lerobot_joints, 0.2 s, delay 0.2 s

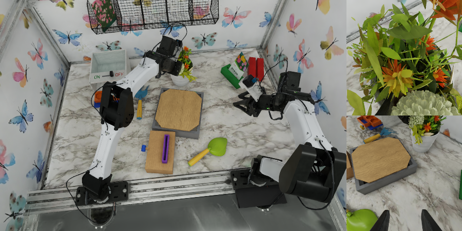R joints -19 64 45 -44 -48 -55, 264 -264 188, 54 62 -58, 75 -66 -1, 44. L joints -33 141 129 -38 1 0, 527 -38 125, 54 -36 -76, -55 -83 0, 33. Camera -170 22 860, 51 -3 -86, -9 -100 -3
{"right_j1.pos": -19.3, "right_j2.pos": 63.9, "right_j3.pos": 45.4, "right_j4.pos": -44.4, "right_j5.pos": -48.4, "right_j6.pos": -55.0, "right_grip.pos": 47, "left_j1.pos": -33.2, "left_j2.pos": 140.9, "left_j3.pos": 128.8, "left_j4.pos": -38.1, "left_j5.pos": 1.1, "left_j6.pos": -0.2, "left_grip.pos": 35}

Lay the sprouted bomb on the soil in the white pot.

{"right_j1.pos": -19.3, "right_j2.pos": 63.9, "right_j3.pos": 45.4, "right_j4.pos": -44.4, "right_j5.pos": -48.4, "right_j6.pos": -55.0, "right_grip.pos": 48, "left_j1.pos": -33.4, "left_j2.pos": 144.2, "left_j3.pos": 131.1, "left_j4.pos": -33.1, "left_j5.pos": 1.1, "left_j6.pos": 0.0, "left_grip.pos": 32}
